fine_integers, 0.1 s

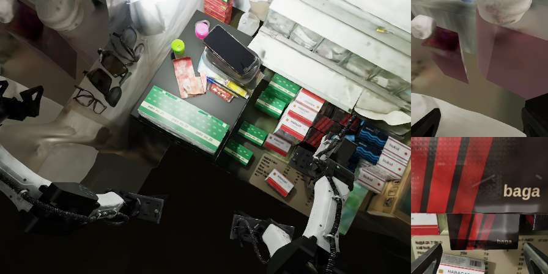R 252 -330 70, 23 -8 -97, -32 -95 0, 93. L 268 513 298, 83 1 -55, 3 -100 2, 94. Camera 105 -11 951, 19 4 -98, 20 -98 0
25235,-32994,6996,30380,-5067,3670,9343,26754,51284,29812,27640,539,14791,9400

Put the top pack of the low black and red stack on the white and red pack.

25681,-33297,5832,30148,-5609,3671,9400,26754,51273,29826,27634,537,14795,9400
